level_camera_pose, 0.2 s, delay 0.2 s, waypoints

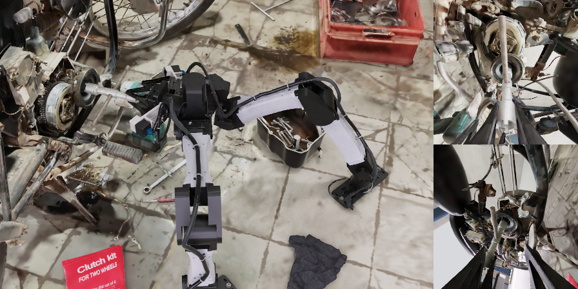R -195 910 956, -95 -30 3, -30 95 10, 59. L -215 868 892, -95 1 31, 1 -100 6, 24. Camera 1261, 0 76 65, 100 0 0
R451727489405470503470595510059 L446717473405501531501400506024

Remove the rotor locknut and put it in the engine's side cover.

R451727489405469503470595509060 L446717471404501529500400504000
